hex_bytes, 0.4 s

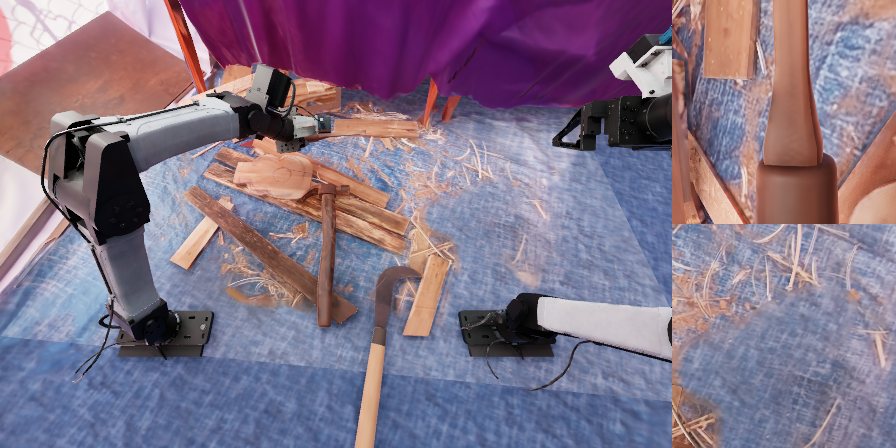R 427 310 309, -1 88 47, 100 1 0, 95. L -87 502 512, 39 76 52, 5 55 -84, 33. Camera 616, 0 90 44, 100 0 0

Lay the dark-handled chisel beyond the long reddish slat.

80080080080080080000092A813B7369389DACCFFF
